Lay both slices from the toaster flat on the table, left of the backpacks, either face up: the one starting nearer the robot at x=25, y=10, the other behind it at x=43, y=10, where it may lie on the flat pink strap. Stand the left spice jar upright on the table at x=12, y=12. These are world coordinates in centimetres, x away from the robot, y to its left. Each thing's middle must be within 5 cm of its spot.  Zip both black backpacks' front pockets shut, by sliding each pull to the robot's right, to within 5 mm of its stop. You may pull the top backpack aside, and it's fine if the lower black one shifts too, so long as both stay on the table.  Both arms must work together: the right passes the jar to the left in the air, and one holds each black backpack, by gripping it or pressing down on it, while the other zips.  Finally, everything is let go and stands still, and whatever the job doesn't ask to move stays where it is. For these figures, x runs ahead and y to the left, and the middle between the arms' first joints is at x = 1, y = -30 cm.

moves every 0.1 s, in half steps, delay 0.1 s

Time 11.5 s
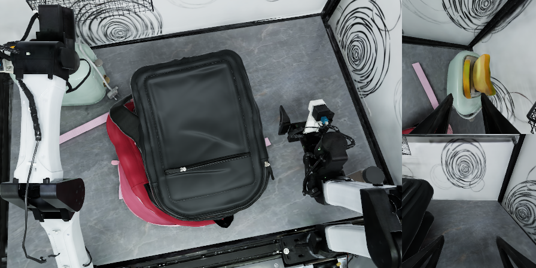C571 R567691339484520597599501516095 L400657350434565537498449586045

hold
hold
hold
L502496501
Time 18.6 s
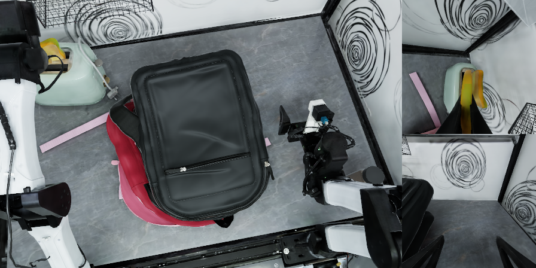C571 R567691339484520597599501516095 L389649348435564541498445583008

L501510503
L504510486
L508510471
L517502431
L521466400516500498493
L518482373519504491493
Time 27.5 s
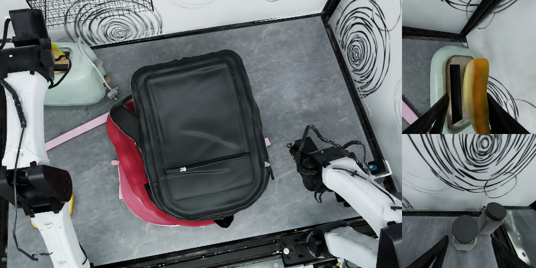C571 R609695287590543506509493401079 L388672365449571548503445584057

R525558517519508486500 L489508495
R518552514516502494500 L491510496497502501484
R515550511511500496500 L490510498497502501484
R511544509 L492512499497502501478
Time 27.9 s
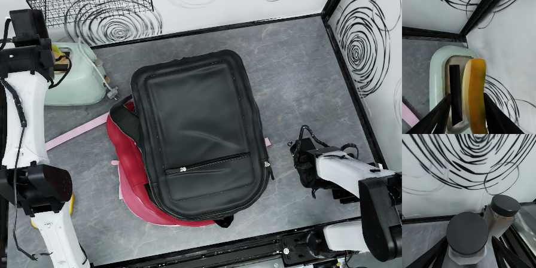C571 R614704289593536503503500400079 L388673365449571549503445583046

R508536506 L493510497496500500486
R506526502 L493512495496500498480
R503520499 L493514495496500498486
R502514494494498499460 L494516493494500499477
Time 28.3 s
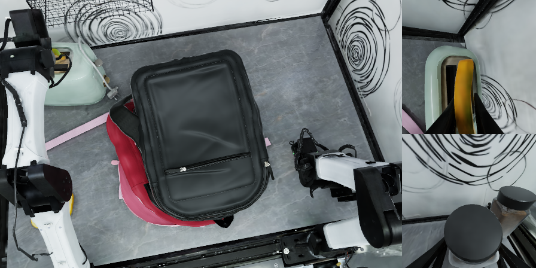C571 R615708291593536504503504400079 L388672366449569550503443582021

R501512492492498499460 L492518492494502499481
R503510488492498499472 L492518492491502500484
R503508488492498499488 L494518493491504500484
R503510488492498499488 L494518493491504500484
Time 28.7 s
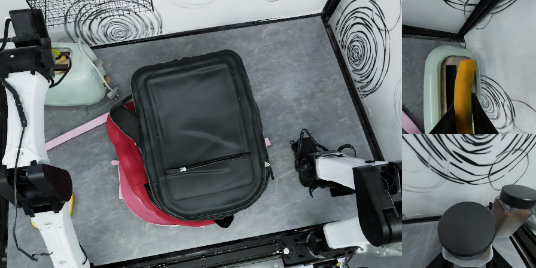C571 R615708291593535505504504400046 L388672366448569550502442582016

R501510487491500500488 L494518493491504500490
R501510487493500501490 L494518493491504500490
R500510489492500503490 L494518493491504500490
R500510489492500503490 L494518493491504500490
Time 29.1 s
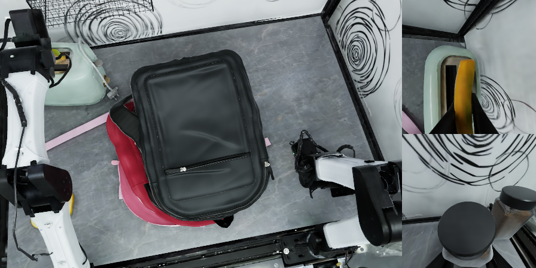C571 R615708291594533506505504400046 L388672366448569550502442582016

R498510490492502503490 L494518493491504500490
R497510492494502504490 L494518493491504500490
R497510492493502506490 L494518493491504500490
R496508494495502507490 L494518493491504500490
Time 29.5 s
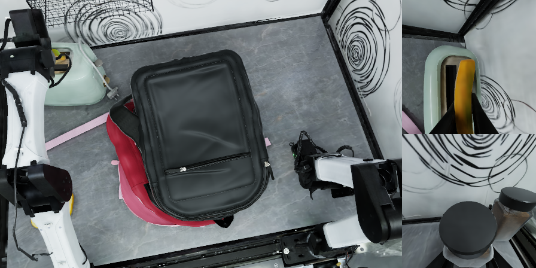C571 R616708291595532506505503400046 L388672366448569550502442582016

R496508494497502507490 L494518493491504500490
R497508497497502507490 L494518493491504500490
R497508497499500506490 L494518493491504500490
R496508498499500506490 L494518493491504500490
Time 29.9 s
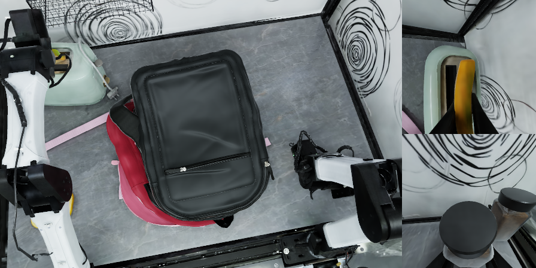C571 R616708290595532505505501400046 L388672366448569550502442582016

R497508497 L494518493491504500490
R496508498 L494518493491504500490
R496508498 L494518493491504500490
R498506499 L494518493491504500490
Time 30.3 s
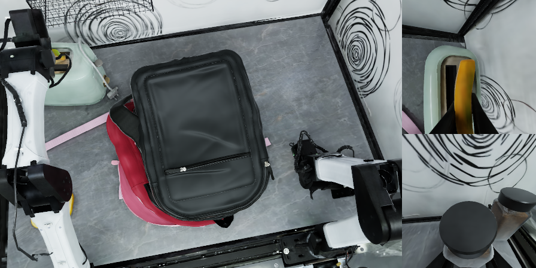C571 R615708290594533505505501400046 L388672366448569550502442582016

R498506499 L494518493491504500490
R498506499 L494518493491504500490
R498506499 L494518493491504500490
R498506499 L494518493491504500490
R498500499 L494510489491504500490
R498494499 L493504486493504501490
R498474499 L494484478494504499490
R500452500 L494466469496504500490
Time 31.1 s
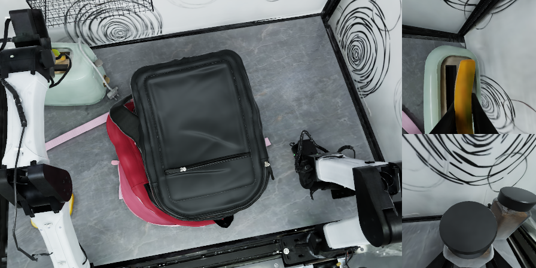C571 R615708290594535504504500400046 L388672366448569550502442582016

R500436504 L493446460496504500490
R504424511504498491490 L495426452498504499490
R509420519508496482490 L496412450
R512426523510496478490 L496396448504504502490
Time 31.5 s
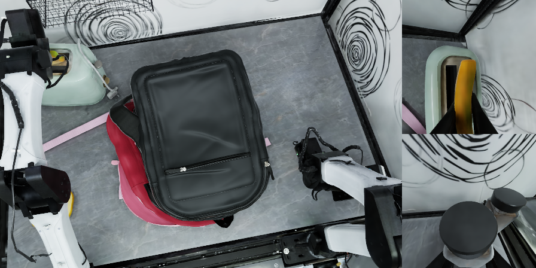C571 R613706287590545500502497400046 L388671365450571550502443582015

R512436523510494476490 L497400451506502502490
R514444523513494475490 L500414454
R514446528516494474490 L503436464
R513448530517494475490 L505452474
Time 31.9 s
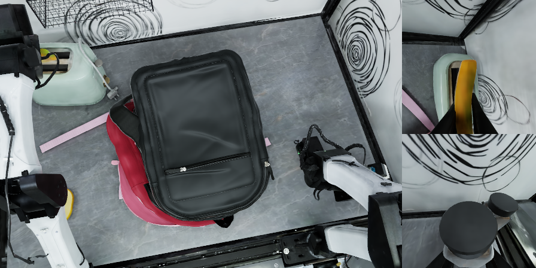C571 R613704286589545499502493400046 L387663360450571550503444583015

R512448532519494476490 L505456483506500501490
R512448532519494476490 L505454489510500502490
R513450530517494475490 L503452493511500500490
R514456523515494476490 L503450493513500501490
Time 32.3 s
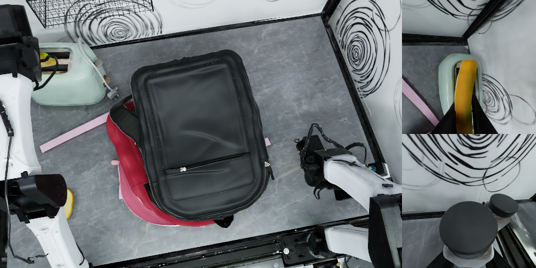C571 R613702288589545500502496400046 L387663358451573548504447585015

R514462517509494475490 L502450494513500501490
R514466513508494477490 L503458497511500500490
R510472511506494481490 L503474499509500500490
R509478510505496485490 L500494504
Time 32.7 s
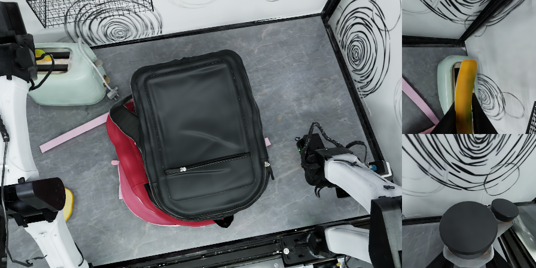C571 R614699289591541502503499400046 L387657357450570551504443582015

R506486507502496490490 L502506505
R505492504501498494490 L500510504
L501512503
L501510503
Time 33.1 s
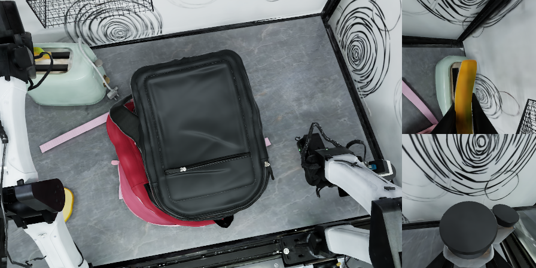C571 R615697290593535504504501400046 L387656357450569552504442581015

L500506500
hold
R499504497
R499504497
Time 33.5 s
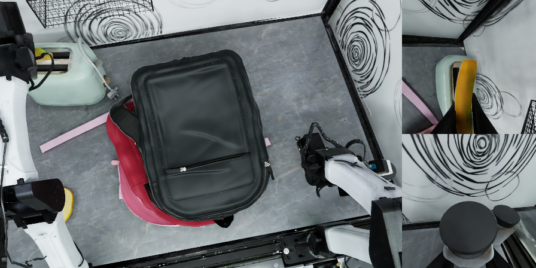C571 R615697290594535505505501400046 L387657358451570552504442581015

R499504497
R499504497
R499504497
R499504497
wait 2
R499502497 L503498484
L504498467
L510494428
L514480403507500503490
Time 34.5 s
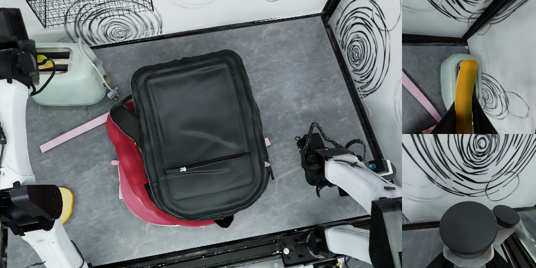C571 R615697290594535505505501400046 L388660353451572549503445584015

L510488391513498499490
L505498398520496498490
L495540417529492493490
L487580433533488488490
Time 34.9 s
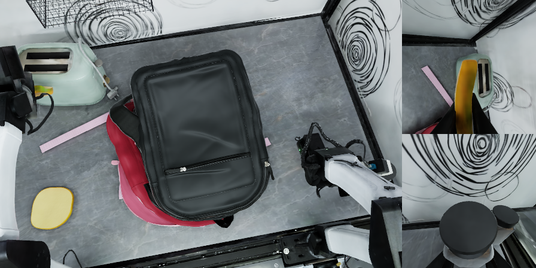C571 R615697290594535504504500400046 L390660331451571550501443582015

L479612454541486481490
L473620471549484478490
L471620481558482477490
L472612488562482477490
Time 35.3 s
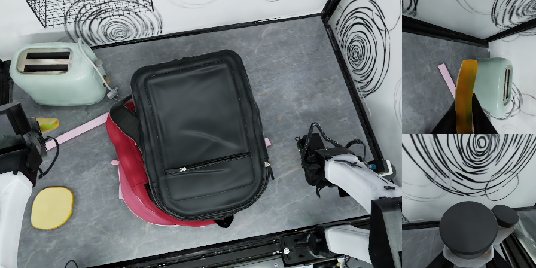C571 R615697290594535504504500400046 L387683315453570553487435575015

R492492508500492500490 L476592500561486481490
R484482513500482500490 L476572509559488484490
R462456527502458501490 L484550528547494492490
R444434539502438501490 L491548531535498495490
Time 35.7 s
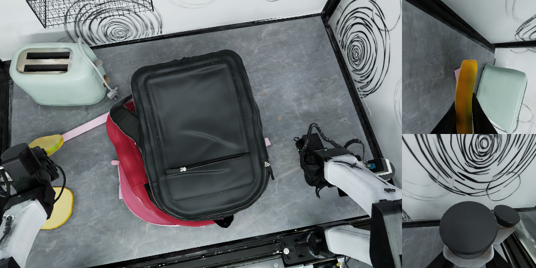C571 R613696291593536509509501400046 L383704307454564562472423558015

R432424547499422497490 L495530533524502500490
R426422551493416495490 L495520526517502501490
R419430552491412492490 L496512518510502502514
R412434558490410489490 L502514510504502500505
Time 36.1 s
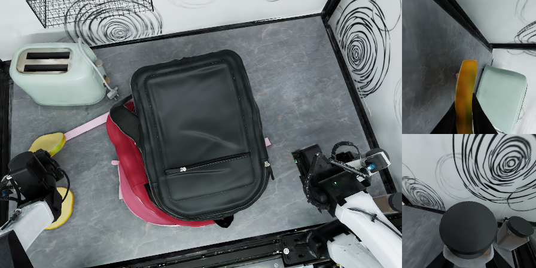C571 R603683297581536546547506412046 L382709310454557568471418549015

R403442558491408490490 L506520501501502498525
R396444559495404491490 L508526497499502497518
R385446559499402493490 L512526488496502498529
R377446558503398497490 L515524485496502498517
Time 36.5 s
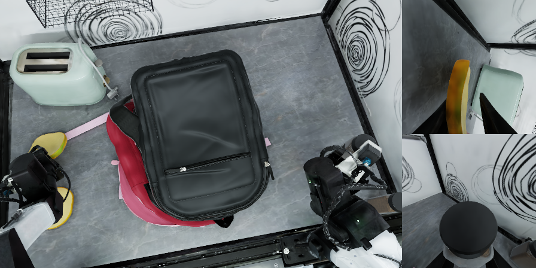C571 R591675302555537575580501440046 L383709310454555570471416547045

R363444554506396501490 L523520473496502498518
R353440552511392505490 L527508468498502499510
R346434544516392509490 L527486468502502501512
R339420539522390514490 L525470474502502501507
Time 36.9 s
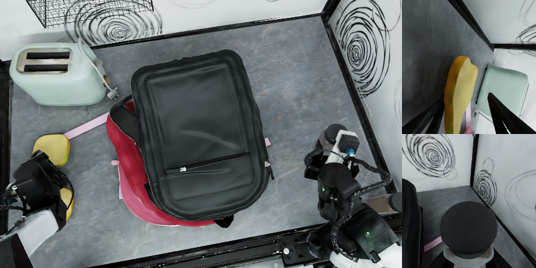C571 R576675307519545588598495482046 L385711304454556569470417548068

R327410532525388517490 L521444483499502502505
R321402525529386519490 L517426486494504499500
R313396515532386522490 L527424488488520508500
R312390506535386526490 L537426490484536517500
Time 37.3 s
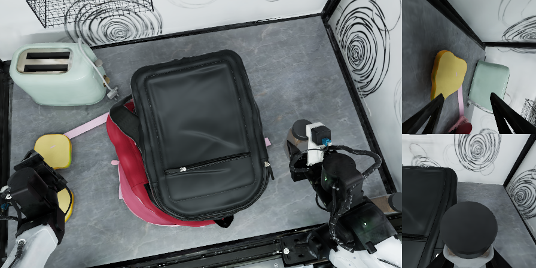C571 R557677309476552582596499528046 L388698302454550573473414543074

R309388493537386529490 L558448486478560530500
R309386483539386530490 L575462487474576539500
R305386468538386532490 L585464489474588545506
R308388456538388534490 L587458490477594549506
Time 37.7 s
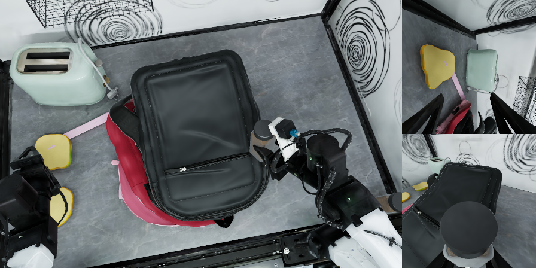C571 R534677308440554559573507568045 L395685299466547581497413549076

R314406437532390531490 L588452493480598550505
R322412427530394532490 L591448492482602551500
R329406421530398537490 L596448489484604552500
R333402417529402539490 L599450484484604552500
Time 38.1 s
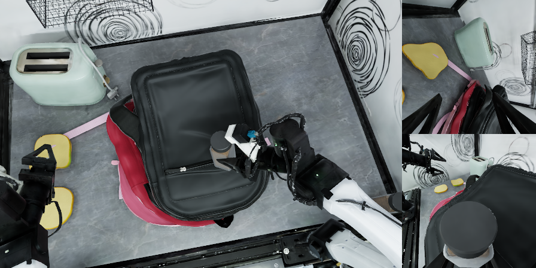C571 R509677299417552522533512594045 L406676298491548587539421547081

R350408418526410540490 L600450480484604552505
R368414423525418539490 L597450477485604550505
R402418440521434537490 L598454475485604550505
R427422453519448537490 L600460471486604548500
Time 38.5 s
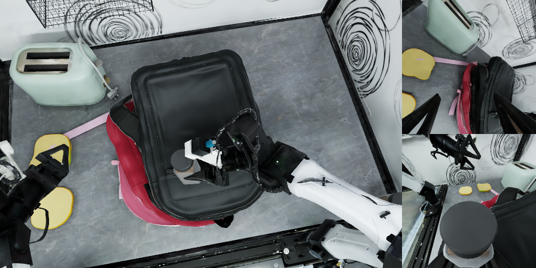C571 R488675289413548489495513599045 L417664296517553583575438524086

R455426467516464533490 L604466467489604545500
R471432476514474532490 L604466462494604543500
R479436482513478530490 L607472459501604538500
R480436485511480529490 L609472456507604534500
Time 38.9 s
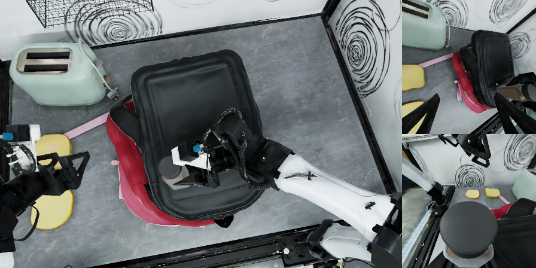C571 R484673286413546481484510598045 L431656294539563568590460485088

R480436487511482529490 L611474455514604528500
R480438487511482529490 L613472455519604526500
R481440489512484527490 L612470457521604522500
R483448493511486524490 L612468457522604520500
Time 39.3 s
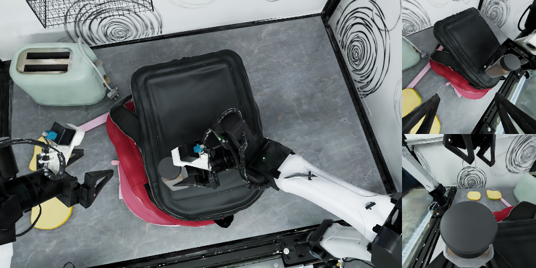C571 R483671285412543478480509598045 L447650288557567548577478440088

R487460494510490517490 L602470461521596518500
R493474497506494511490 L593476462520588515500
R496486498504498506490 L568484469513568510500
R500494500 L550490476507550505500
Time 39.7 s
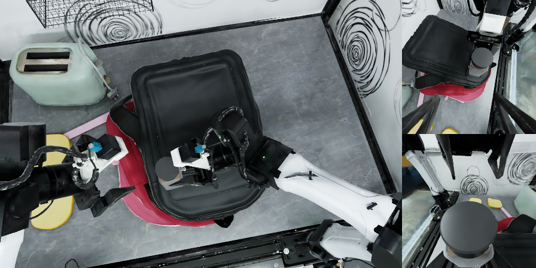C571 R481666284410536475474503597045 L463645283566569528543495410088

L529496484502530501500
L519498491496520498500
L513498495495512496500
L514498497495510496500
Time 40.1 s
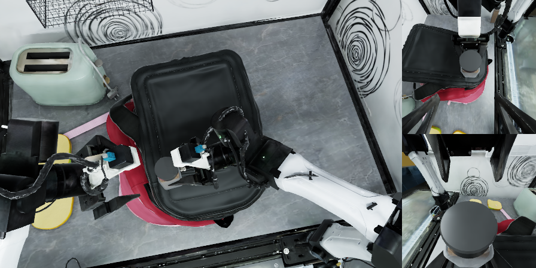C571 R481665284410535475474502597045 L466645281567571522530500405088

L514498497493510495500
L514498497493508495500
L512498498493506495500
L510498498495504496500
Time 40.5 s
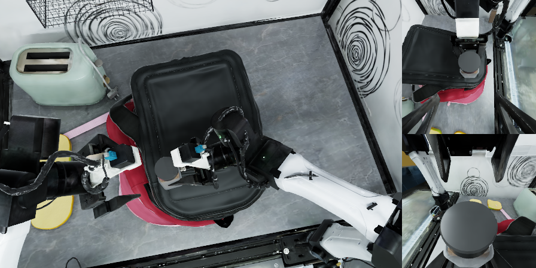C571 R481665284410535475474502597045 L467645281568571519528499404088

R502504501 L505496498
R502506501 L503496499
R502508501
R502508501
